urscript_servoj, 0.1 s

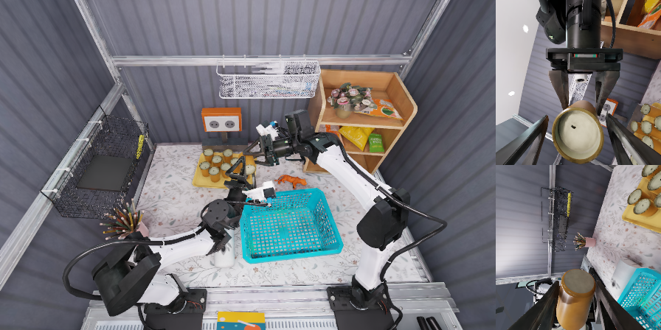R joints 28 110 108 -35 -57 48, 361 54 330, -1 95 -32, 20 -31 -93, 50. L joints -48 80 34 65 -27 85, 323 61 328, 90 -31 30, 20 -32 -93, 78. Camera -123 60 873, 63 0 -77, -2 -100 -1
servoj([0.4948, 1.9129, 1.8898, -0.6153, -0.9901, 0.8291]) # right
rq_move(112) # right
servoj([-0.8388, 1.3923, 0.5941, 1.1320, -0.4792, 1.4830]) # left
rq_move(35) # left

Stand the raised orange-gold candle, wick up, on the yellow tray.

rq_move(222) # right
servoj([-0.8344, 1.4003, 0.5912, 1.1507, -0.4747, 1.4829]) # left
rq_move(154) # left
